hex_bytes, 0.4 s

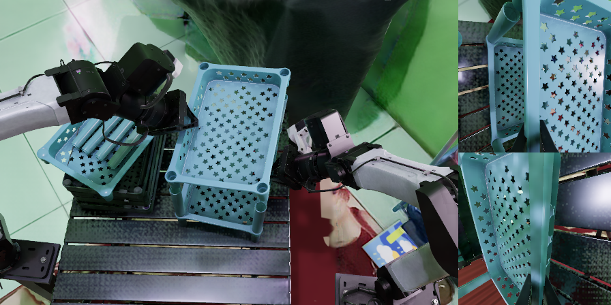R 92 922 436, -70 70 16, 69 71 -15, 11. L -69 758 469, 59 78 23, 81 -56 -17, 12. Camera 988, 0 88 47, 100 0 0

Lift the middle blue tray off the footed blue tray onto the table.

800800800800800800FFF8268467A6800800800FFF
